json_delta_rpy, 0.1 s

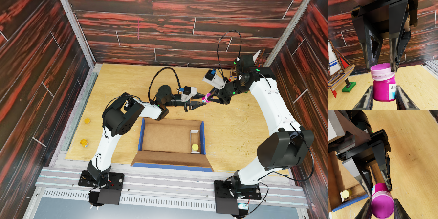R 339 -162 256, 22 58 -78, 93 -36 0, 31. L 342 -138 221, -1 -99 15, -98 -2 -20, 31. Camera -159 16 883, 55 3 -84, 7 -100 1

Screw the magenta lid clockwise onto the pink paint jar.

{"right": {"rotation": {"roll": -1.0, "pitch": -2.4, "yaw": 3.1}, "grip": 0.21}, "left": {"grip": 0.21}}
